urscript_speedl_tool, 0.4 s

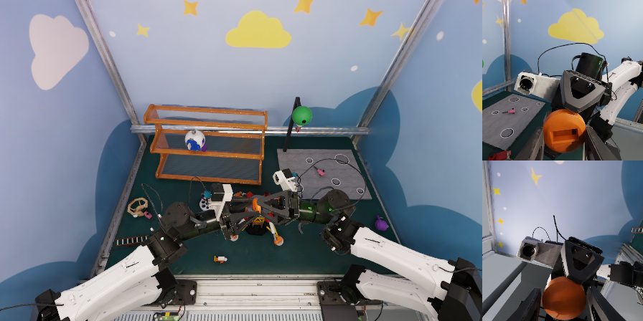R 59 528 285, -99 -16 4, -15 97 20, 46. L 41 530 279, 95 -14 27, 24 -17 -95, 41. Camera 882, 2 77 64, 100 -2 0

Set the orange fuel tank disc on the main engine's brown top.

speedl(in_tool([0.000, 0.000, 0.000, 0.00, 0.00, 0.00]), a=5) # right
rq_move(179) # right
speedl(in_tool([0.000, 0.000, 0.000, 0.00, 0.00, 0.00]), a=5) # left
rq_move(169) # left
